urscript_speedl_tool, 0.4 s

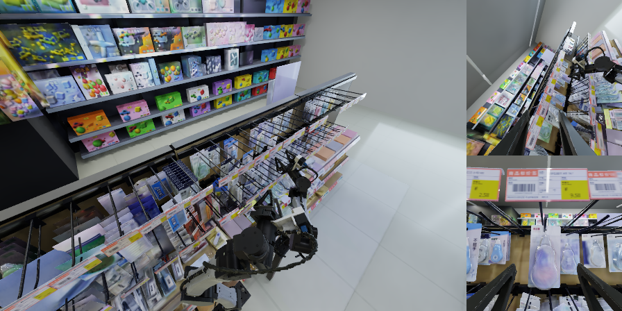R 267 603 716, -54 -56 63, 77 -2 64, 89. L 121 447 325, 31 -13 94, 52 86 -5, 45. Camera 1082, 0 64 77, 100 0 0

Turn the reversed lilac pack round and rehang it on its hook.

speedl(in_tool([0.000, 0.001, -0.002, 0.01, 0.00, -0.01]), a=5) # right
rq_move(7) # right
speedl(in_tool([0.000, 0.000, 0.000, 0.00, 0.00, 0.00]), a=5) # left
rq_move(132) # left
